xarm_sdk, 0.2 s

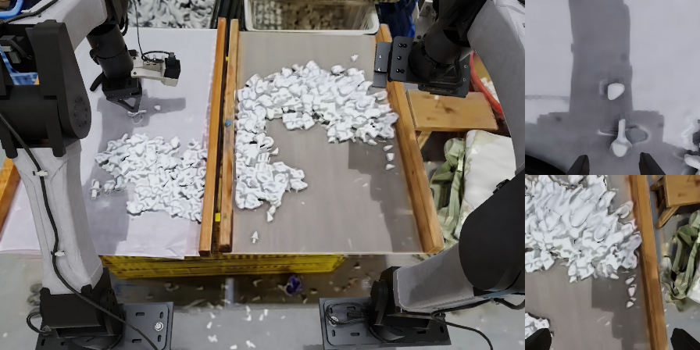R 338 -268 615, 39 -7 -92, -17 -99 0, 92. L 448 237 452, 1 -3 -100, -99 -15 -1, 39. Camera -87 -2 1063, 49 -4 -87, -3 -100 3
right.set_servo_cartesian([338.2, -267.7, 615.4, 179.8, -23.6, -9.6])
right.set_gripper_position(847)
left.set_servo_cartesian([447.7, 236.5, 452.4, -179.5, -1.6, -81.2])
left.set_gripper_position(357)

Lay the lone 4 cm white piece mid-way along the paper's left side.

right.set_servo_cartesian([338.4, -268.2, 617.2, 179.6, -23.9, -9.4])
right.set_gripper_position(850)
left.set_servo_cartesian([441.2, 244.9, 456.9, -180.8, 0.5, -81.7])
left.set_gripper_position(348)
